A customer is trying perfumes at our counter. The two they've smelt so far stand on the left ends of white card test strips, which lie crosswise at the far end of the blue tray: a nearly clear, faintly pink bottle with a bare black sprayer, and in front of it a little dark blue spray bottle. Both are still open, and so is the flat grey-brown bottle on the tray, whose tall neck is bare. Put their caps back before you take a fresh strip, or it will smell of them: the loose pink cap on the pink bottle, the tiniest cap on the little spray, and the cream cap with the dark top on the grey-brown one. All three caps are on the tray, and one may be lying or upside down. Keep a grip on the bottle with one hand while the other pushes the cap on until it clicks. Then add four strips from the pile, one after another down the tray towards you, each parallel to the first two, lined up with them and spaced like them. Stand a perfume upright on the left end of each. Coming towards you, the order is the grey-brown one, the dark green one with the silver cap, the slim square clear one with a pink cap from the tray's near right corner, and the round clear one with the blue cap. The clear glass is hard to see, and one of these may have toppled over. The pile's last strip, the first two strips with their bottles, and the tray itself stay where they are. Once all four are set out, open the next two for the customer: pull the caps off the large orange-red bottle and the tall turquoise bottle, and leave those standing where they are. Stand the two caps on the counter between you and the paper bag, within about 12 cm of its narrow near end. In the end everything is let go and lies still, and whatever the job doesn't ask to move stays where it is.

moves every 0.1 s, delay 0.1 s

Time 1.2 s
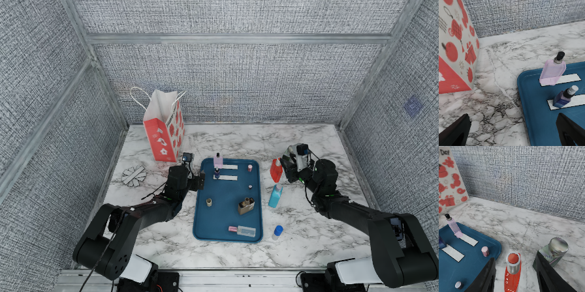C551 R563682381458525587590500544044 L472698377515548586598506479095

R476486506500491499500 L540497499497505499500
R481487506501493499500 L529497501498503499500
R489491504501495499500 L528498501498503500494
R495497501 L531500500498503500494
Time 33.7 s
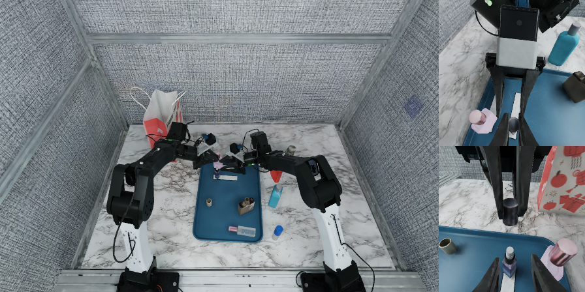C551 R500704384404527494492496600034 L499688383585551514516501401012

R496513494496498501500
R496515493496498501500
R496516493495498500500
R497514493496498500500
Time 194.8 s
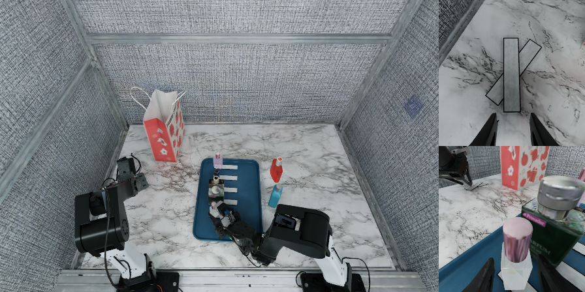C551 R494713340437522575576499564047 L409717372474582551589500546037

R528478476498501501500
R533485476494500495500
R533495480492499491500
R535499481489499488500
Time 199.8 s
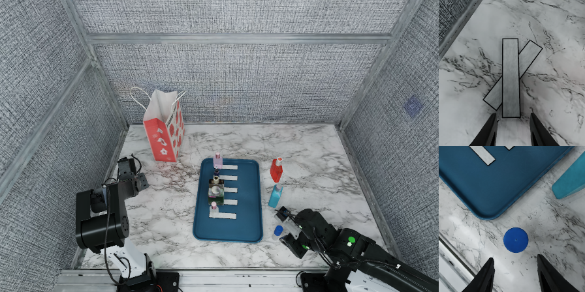C551 R556705313462584539571500570047 L409719373474581552589499546037

L499513499
L499512499
L499511498
L499510499
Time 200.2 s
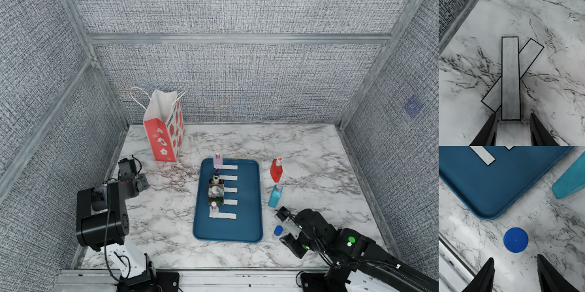C551 R556705313462584539571500570047 L409721374474581552589499546037

L499510498
L499509498
L499509497
L500509497
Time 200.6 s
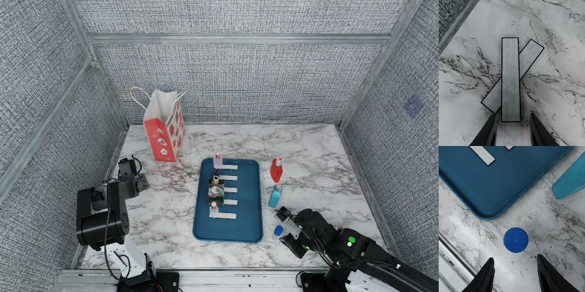C551 R556705313462584539571500570047 L408721374473581552589499546037

L500509497
L500508498
L500504499
hold
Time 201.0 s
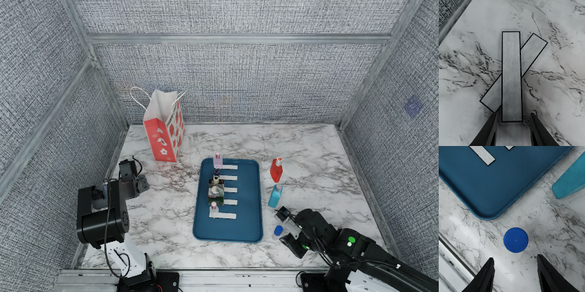C551 R556705313462584539571500570047 L408723373474582551589500546037

hold
hold
L500500500500500500495
L500500500500500500495
L500500500500500500494
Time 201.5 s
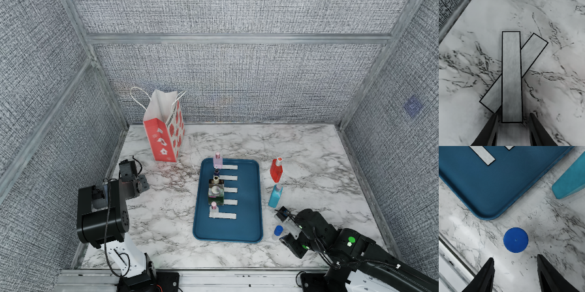C551 R556705313462584539571500570047 L408723373474582551589499546034

L500500500500500500494
L500500500500500500494
L500500500500500500494
L500500500500500500494
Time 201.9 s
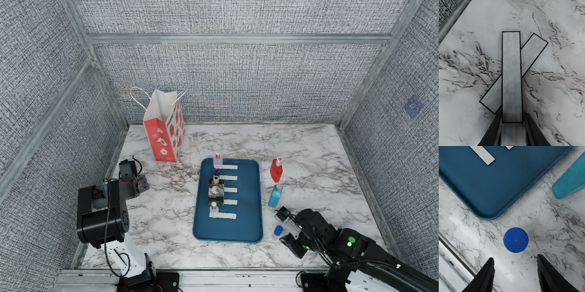C551 R556705313462584539571500570047 L408723373474582551589499546025

L500500500500500500494
L500500500500500500494
L500500500500500500495
L500500500500500500495
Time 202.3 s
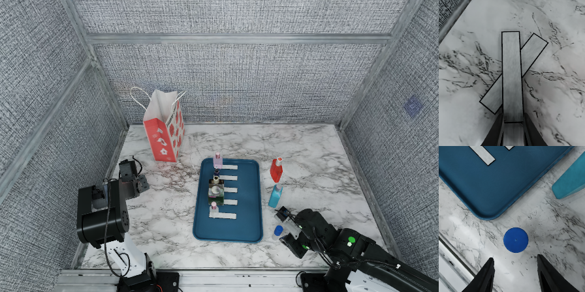C551 R556705313462584539571500570047 L408723373474582551589499546022

L500500500500500500507
hold
hold
hold
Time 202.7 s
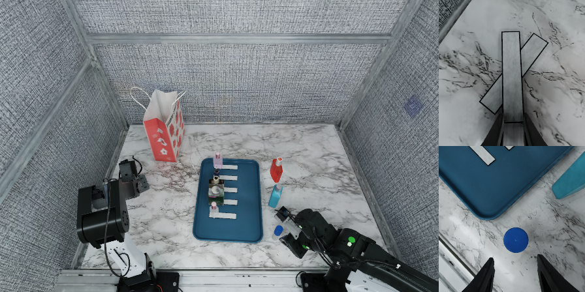C551 R556705313462584539571500570047 L408723373474582551589499546022

L500490501
L499480502
L505475496500505500500
L511470491499510499500
L518472486500518500500
L523479481500523501500
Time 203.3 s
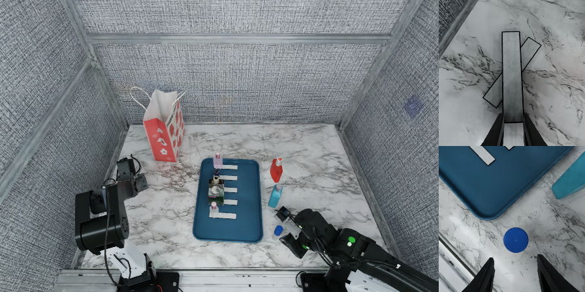C551 R556705313462584539571500570047 L410718372476582553591499542022

L527493472498527501500
L529500468497529500500
L530501468498530500500
L531499469499531500500
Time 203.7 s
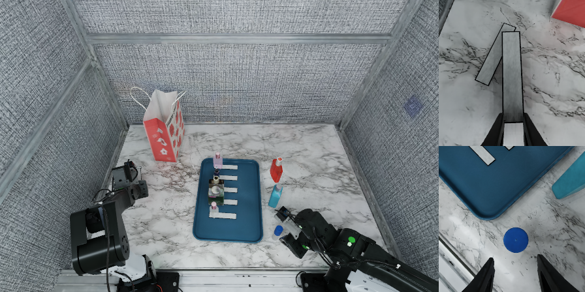C551 R556705313462584539571500570047 L416716364488582556598500521022

L532498470499531500500
L532498470499531500500
L533499468499531500500
L533500466499531499500
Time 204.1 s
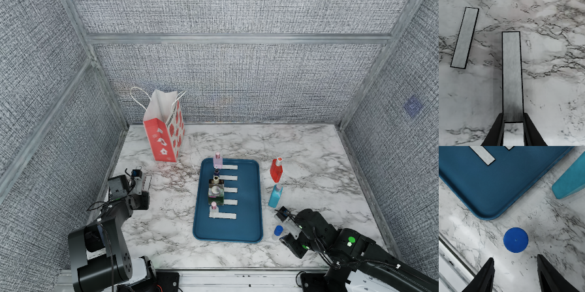C551 R556705313462584539571500570047 L423716354503583556600501494022

L534499465499531499500
L534497465499531498500
L536496465498532498500
L536495464498531497500
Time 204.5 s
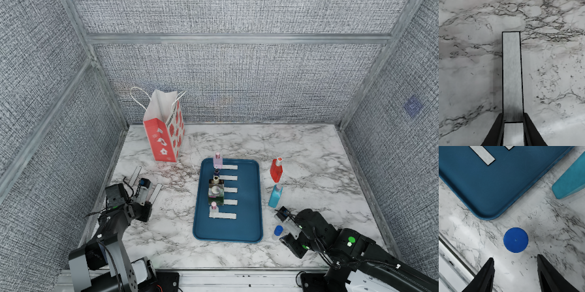C551 R556705313462584539571500570047 L430716345517583553595502468022

L537493464498531497500
L536491463499531497500
L537489465499531497500
L538486467500531497500
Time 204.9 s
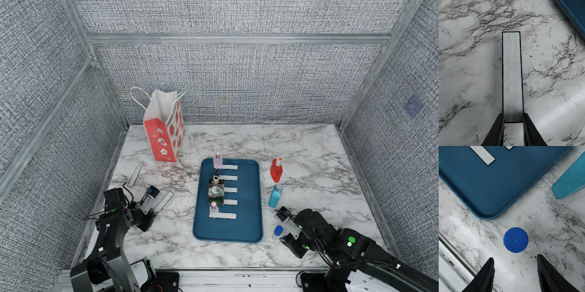C551 R556705313462584539571500570047 L438714336530584546582502443022

L539485470500530497500
L539482472501530497500
L539482474501529497500
L539483475500528496500
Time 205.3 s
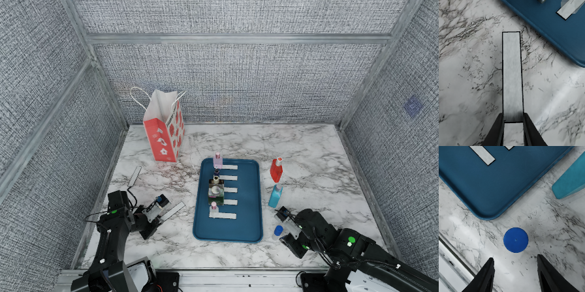C551 R556705313462584539571500570047 L446712329539584538566503425022

L542485480500526496500
L543486485500525495500
L546489492500523496500
L548492498500522496500
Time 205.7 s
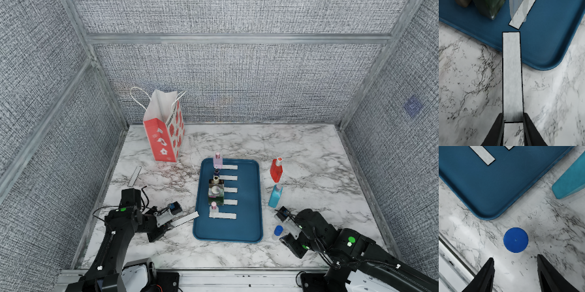C551 R556705313462584539571500570047 L459710323549584524539504408022

L536493501500515496500
L534495508501511496500
L536495513503511496500
L542496514503514497500
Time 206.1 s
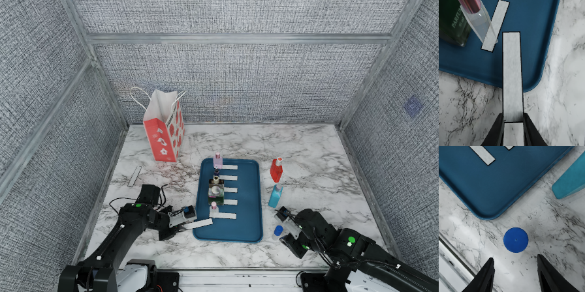C551 R556705313462584539571500570047 L470711322554583513520502402022

L544498513503514497500
L543499512502514497500
L539500510502512497500
L530504507501509498500
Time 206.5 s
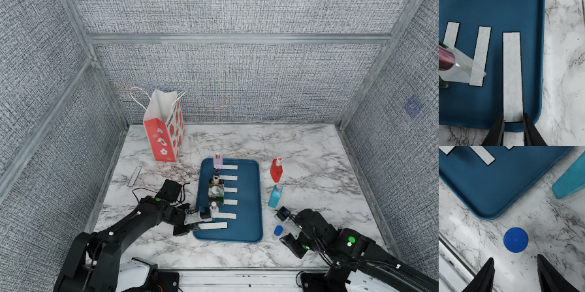C551 R556705313462584539571500570047 L483714323556583502502502400022

L521507503500507498500
L516508501499505499500
L512505500499504499500
L510504499500503499500
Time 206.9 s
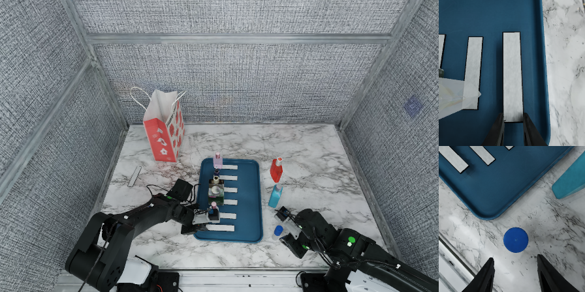C551 R556705313462584539571500570047 L489718324556583497494501400022

L507503499
L505505497499501499500
L503506495
L502507493496501500500
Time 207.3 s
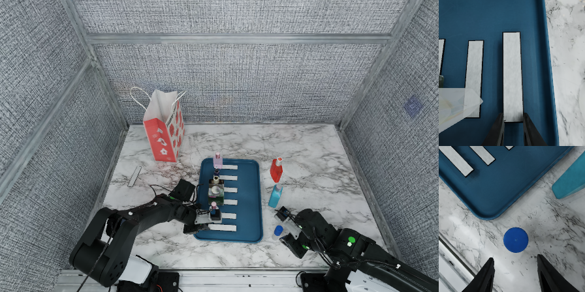C551 R556705313462584539571500570047 L490719325557582498493503400022

L502507493496501500500
L502507494497501500500
L501505494
L502503494
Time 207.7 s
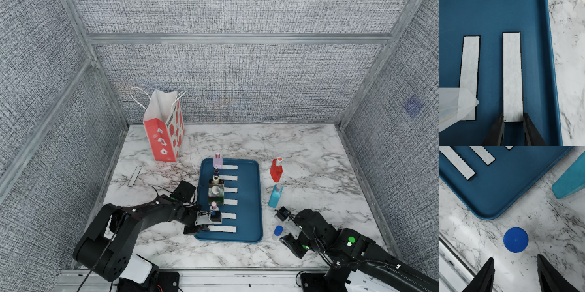C551 R556705313462584539571500570047 L490722325556583497493502400022

L502501494
L502501494
L501500493497501500500
L501501493497501500500
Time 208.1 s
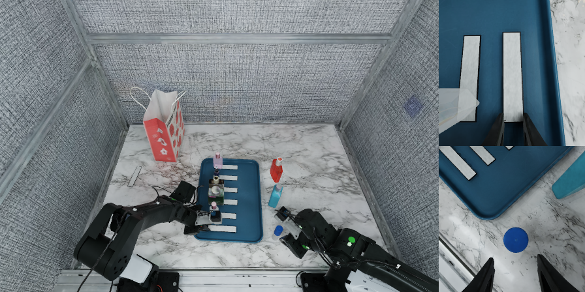C551 R556705313462584539571500570047 L490722325557582498493502400022

L501500493497501500500
L501500493497501500500
L500500495
L500500496
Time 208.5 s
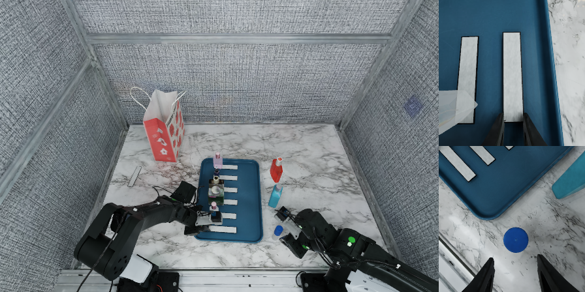C551 R556705313462584539571500570047 L491722324556583497492502400022

L500499498
hold
hold
hold
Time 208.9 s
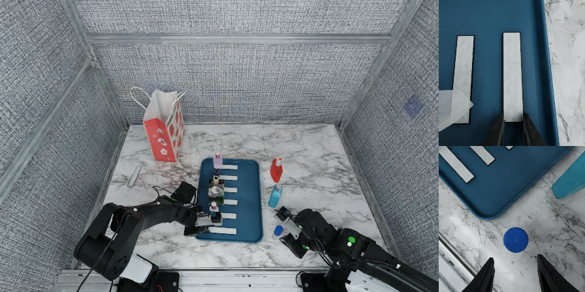C551 R556705313462584539571500570047 L491722323556583495492500400022

hold
hold
hold
L500500501501500500514
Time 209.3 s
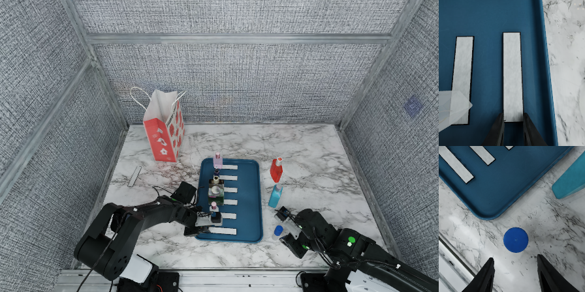C551 R556705313462584539571500570047 L491722323557582495492500400022

L501500501501500500509
hold
hold
hold
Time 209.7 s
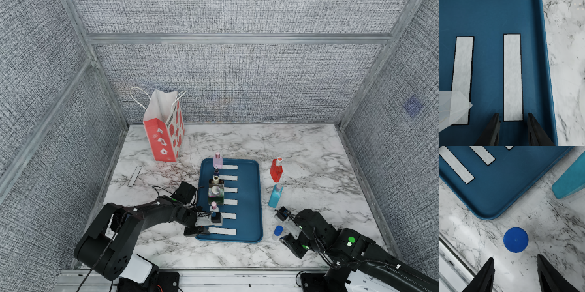C551 R556705313462584539571500570047 L491722323557582495492500400031

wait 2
L500490501
L500480501
L493470503500495501500
L486462505500490502500
L474463507499483502500
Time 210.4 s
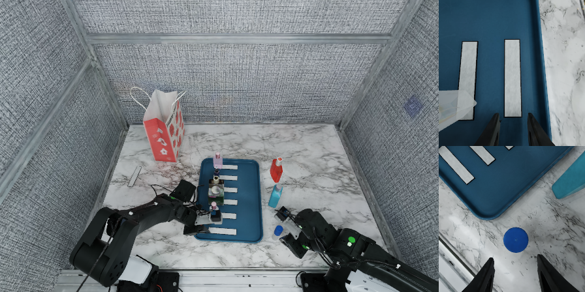C551 R556705313462584539571500570047 L491717323557582496493500400031

L465467508499478504500
L459472509498475505500
L458474510498474505500
L458475513498473505500
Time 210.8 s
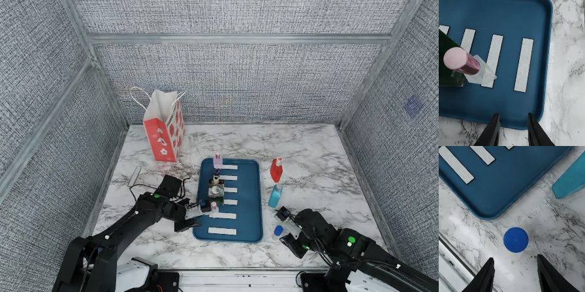C551 R556705313462584539571500570047 L481707326556582508514500401031

L460475515498473505500
L461474516498473505500
L461473517499472505500
L460473517499472505500
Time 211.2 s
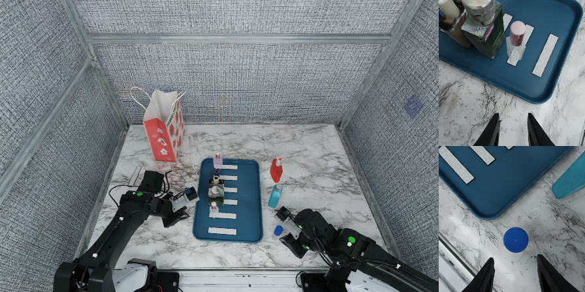C551 R556705313462584539571500570047 L470699332550584521541499409031

L460473517499471505500
L460474518498471505500
L460476519497471504500
L470483513498479504500
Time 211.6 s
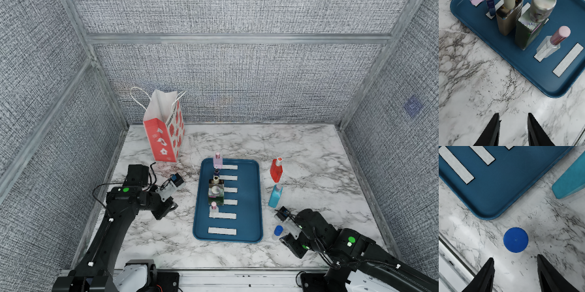C551 R556705313462584539571500570047 L459692338541585533565498424031

L470483514497479504500
L467482515497477504500
L462476520499474504500
L462475520500474504500
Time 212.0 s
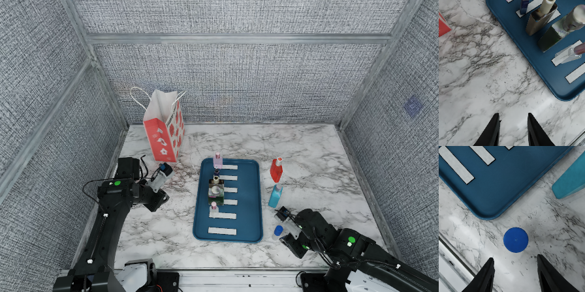C551 R556705313462584539571500570047 L451686342532587538580497440031

L473483512500482503500
L482491506499489503500
L489496502499494503500
L491496502500496503500
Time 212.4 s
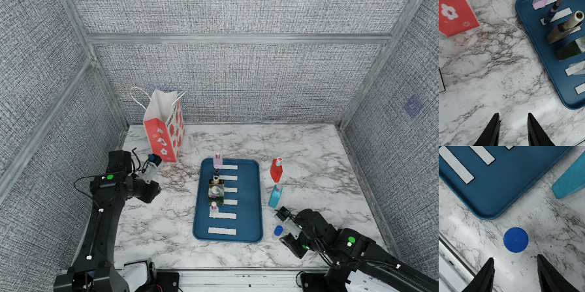C551 R556705313462584539571500570047 L445683346526587542588497453031

L491494503501497504500
L492493503502497504500
L493495503502498503500
L495497502
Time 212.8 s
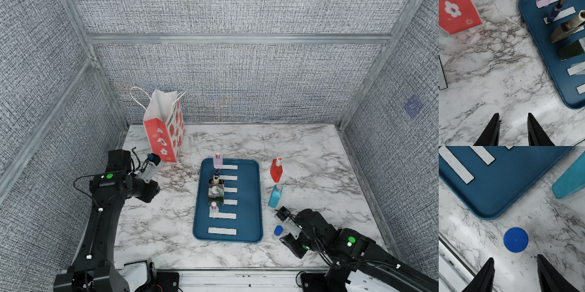C551 R556705313462584539571500570047 L444682346523588542589498455031

L497498501
L499498501
hold
hold
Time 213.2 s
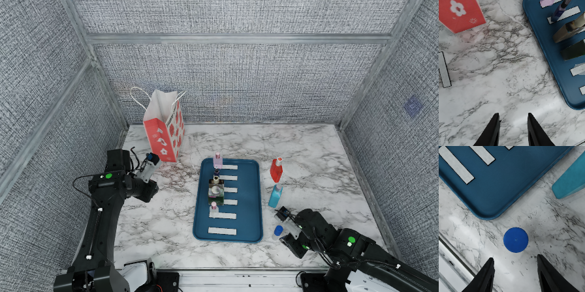C551 R556705313462584539571500570047 L443682346522588542590499456031

R497507502
R495514505
R492520508499500499500
R490519511
R490510511
R489506511503500504500
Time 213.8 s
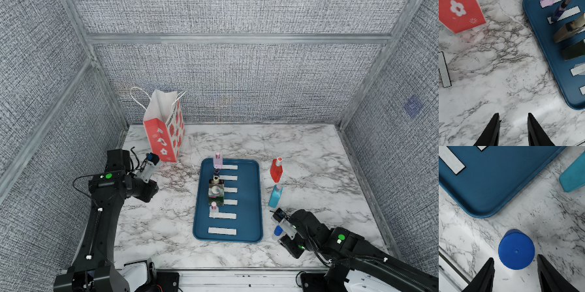C551 R556712314466587536572499569047 L443682346522588542590499456031

R489504510504499504500
R490505509503499503500
R490505509503499503500
R492504507
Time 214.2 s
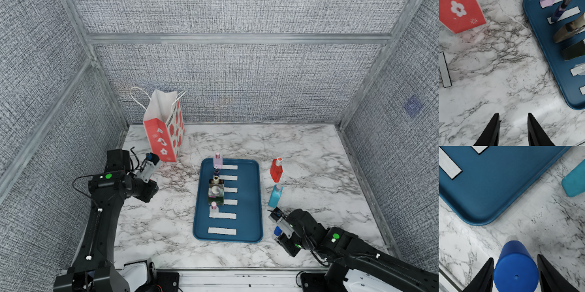C551 R554714316465586538572499569047 L443681346522588543590499456031

R493504506
R493504506
R493505506
R493504506
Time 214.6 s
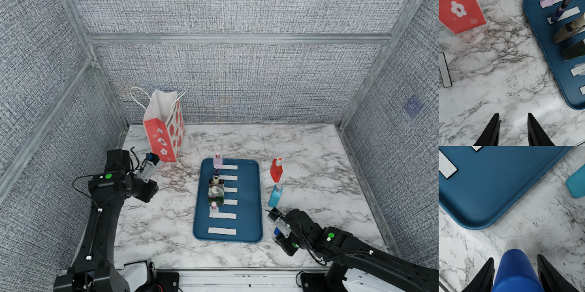C551 R553717317465586537572499569047 L443681346521588543590500456031

R494501505
R495499504
R496499503
R497499502
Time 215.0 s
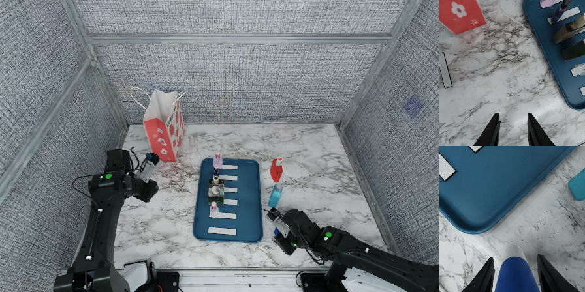C551 R552718317465586538572499569047 L443681347521588543590500456031

R498500502
hold
R499500501500499500460
R499500500500499500460
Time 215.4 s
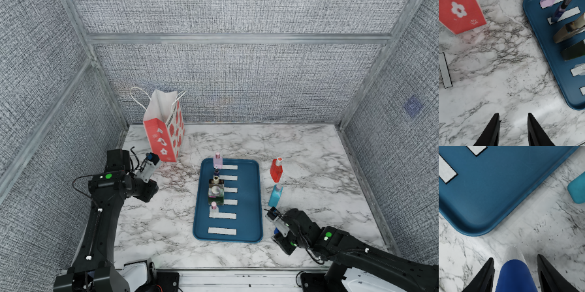C551 R552718318464585538572499570037 L443681347521588543590500456031

R499500500500500500473
R500500500500500500476
R500500500500500500476
R500500499500500500476
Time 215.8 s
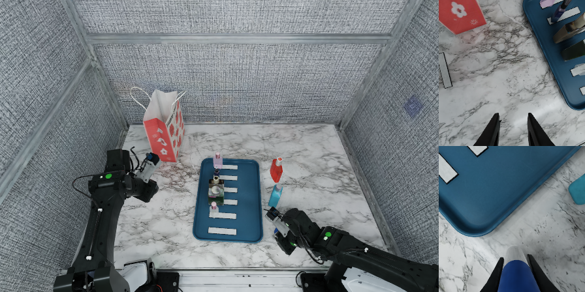C551 R551718318463585538572499570025 L443681347522588543590500456031

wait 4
R500490500
R499480501
R495470504501505500490
R490462507502509500490
R479465510502513503490
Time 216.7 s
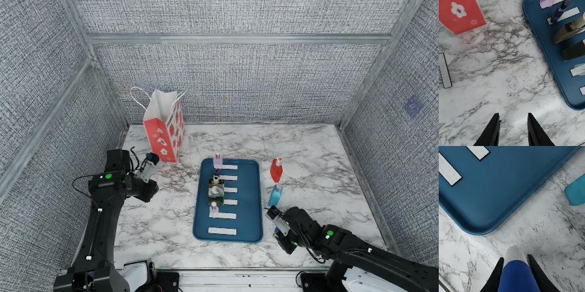C551 R551713318464585538572499570025 L443681347522588543590500456031

R474472513502517504490
R469476515502520505490
R476479515503517505490
R470481515504517506490
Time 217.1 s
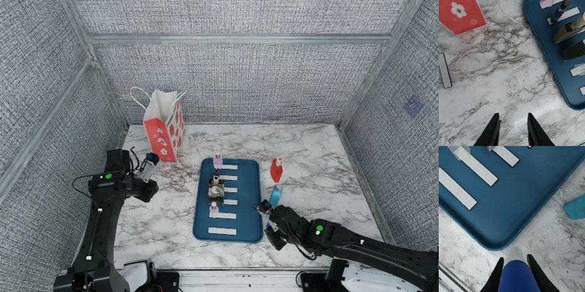C551 R542707319467585542578500563025 L443681347522588543590500456031

R464485513504516506490
R454489511503515505490
R464488511503513505490
R464487512503515505490
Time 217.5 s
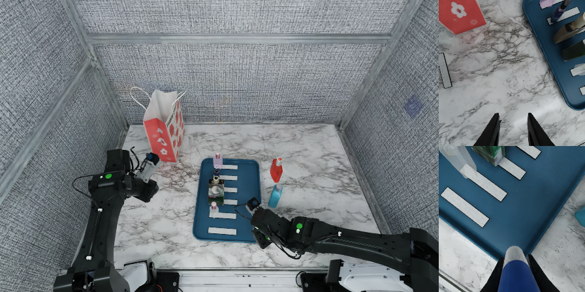C551 R531706320471585544584500555025 L443681347522588543590500456031

R462489511503516503490
R459493509502515502490
R460495508502516501490
R463495509502517500490
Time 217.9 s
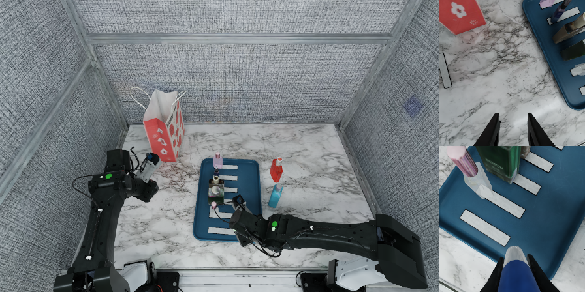C551 R518706322474584547589501546025 L443681347522588543590500456031

R463495509503517499490
R462496508503516499490
R464498507503516499490
R471499506503514498490
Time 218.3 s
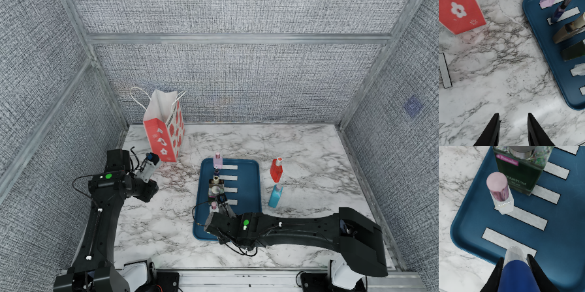C551 R503706323480584550594501535025 L443681347522588543590500456031

R474503506503511500490
R479505506503509501490
R482505506504507502490
R490508505503505500490
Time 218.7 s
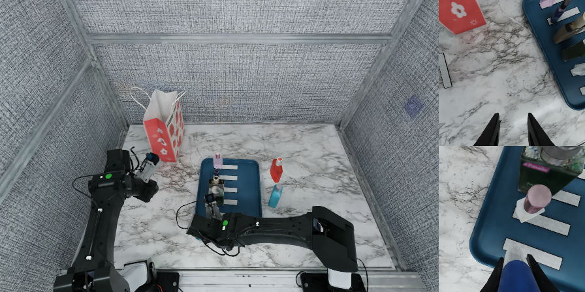C551 R493708324483584551596503528025 L443681347522588543590500456031

R496509504503504499490
R499509504503503499490
R499506504504503499490
R501507504504502499490
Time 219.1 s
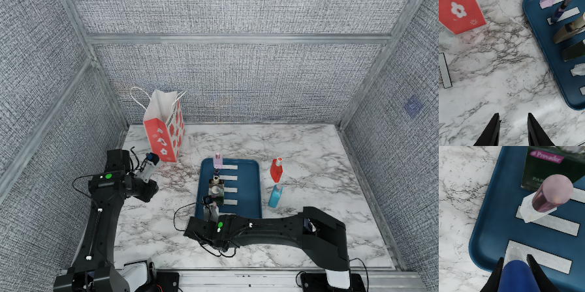C551 R492712324484585551597502526025 L443681347522588543590500456031

R503509504503502498490
R504510504503502497490
R504510504502502497490
R505511504502502497490
